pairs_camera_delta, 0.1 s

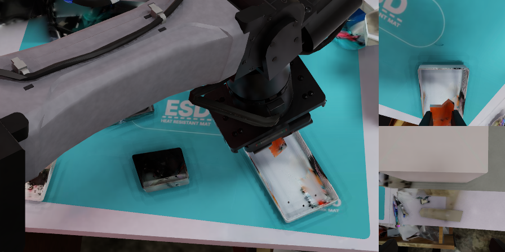R 405 -70 424, 10 -1 99, 99 1 -10, 92. L 88 7 699, 19 39 90, 88 -47 1, 19. Camera 703, -11 -46 -88

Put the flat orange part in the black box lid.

R: position x=+0 y=+0 z=+0 | L: position x=-35 y=-40 z=-7 rotation rx=+5.5 ry=+0.7 rz=-14.2 grip=-11
